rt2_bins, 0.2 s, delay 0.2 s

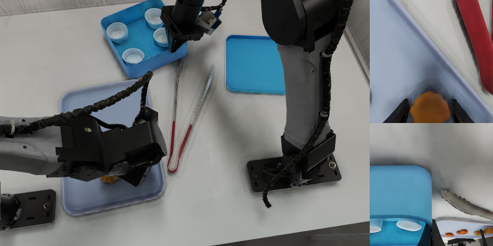R 346 -86 56, -13 32 -94, -93 -36 0, 2. L 72 32 17, 21 -17 -96, -60 -80 1, 55. Camera -100 -52 597, 40 -6 -92, -14 -99 0

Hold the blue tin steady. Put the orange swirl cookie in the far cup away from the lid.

0 128 128 128 128 128 128 255 128 128 130 128 128 128 255
